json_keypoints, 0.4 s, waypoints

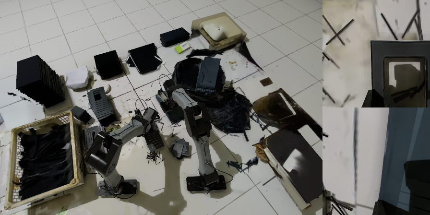R 441 -41 26, 5 28 -96, 50 -84 -22, 0. L 304 98 44, 32 14 -94, 35 -94 -2, 16. Camera -92 -11 987, 50 0 -87, -4 -100 -2
{"right": {"points": [434.9, -74.5, 140.8, 436.0, -32.3, 28.0, 446.1, -49.1, 23.7]}, "left": {"points": [266.5, 81.8, 156.9, 310.9, 81.3, 44.0, 298.1, 115.3, 44.6]}}

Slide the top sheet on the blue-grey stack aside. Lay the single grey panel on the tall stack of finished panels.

{"right": {"points": [446.1, -99.8, 139.5, 443.1, -59.2, 26.1, 455.2, -75.1, 21.9]}, "left": {"points": [332.3, 111.8, 194.1, 374.7, 116.8, 81.5, 368.1, 135.7, 81.6]}}
